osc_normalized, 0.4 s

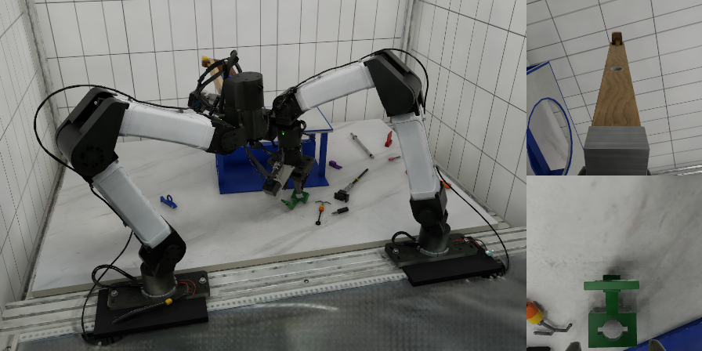R 248 -46 63, 14 -12 -98, 71 71 1, 38. L 261 93 318, 100 0 1, -1 -24 97, 24. Camera -759 259 685, 85 -19 -49, -22 -98 0

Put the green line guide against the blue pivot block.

[0.018, -0.015, -0.092, 0.003, 0.000, 0.000, 0.14, 0.000, -0.001, 0.013, -0.014, -0.007, -0.001, 1.00]
